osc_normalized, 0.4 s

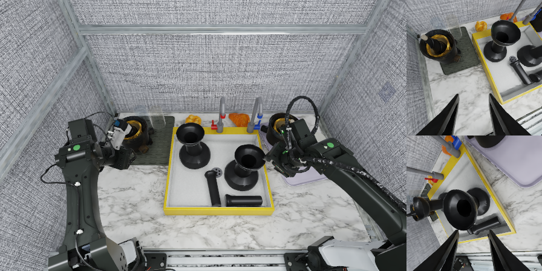R 281 -166 219, 45 23 -86, -50 -74 -45, 51. L 293 334 253, 59 -26 -76, -36 -93 5, 50. Camera -132 76 862, 64 0 -77, 0 -100 0

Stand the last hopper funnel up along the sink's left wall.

[0.128, 0.067, -0.259, 0.011, -0.013, 0.000, -0.07, 0.000, 0.000, 0.000, 0.000, 0.000, 0.000, -0.08]
